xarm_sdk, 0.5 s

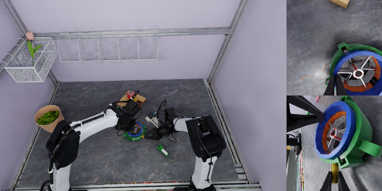R 286 -81 34, -7 86 -51, 57 -38 -73, 12. L 332 25 61, 28 -2 -96, -15 -99 -2, 6. Camera -106 -60 888, 63 -1 -78, -2 -100 -1
right.set_servo_cartesian([286.1, -81.1, 33.7, -124.9, -27.3, 22.5])
right.set_gripper_position(111)
left.set_servo_cartesian([331.9, 25.4, 61.1, -178.6, -16.1, -8.9])
left.set_gripper_position(51)

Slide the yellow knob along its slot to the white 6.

right.set_servo_cartesian([286.7, -81.1, 32.9, -125.1, -27.5, 22.5])
right.set_gripper_position(0)
left.set_servo_cartesian([336.9, 24.8, 61.1, -178.3, -15.7, -19.4])
left.set_gripper_position(0)
